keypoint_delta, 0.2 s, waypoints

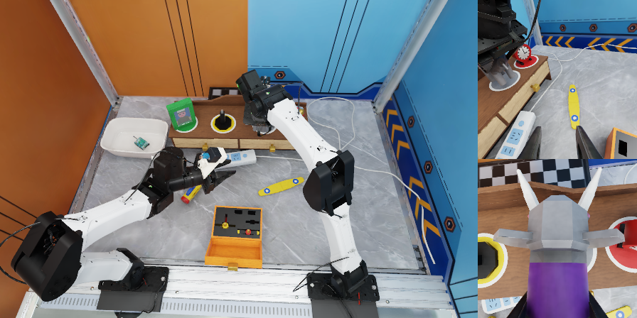R 59 707 610, 5 84 54, 99 3 -14, 47. L -39 699 417, 87 27 41, 39 14 -91, 34. Camera 905, -1 84 54, 100 2 0

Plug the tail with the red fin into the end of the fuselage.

R498509506578485514485481521 L500500500498500504502501496
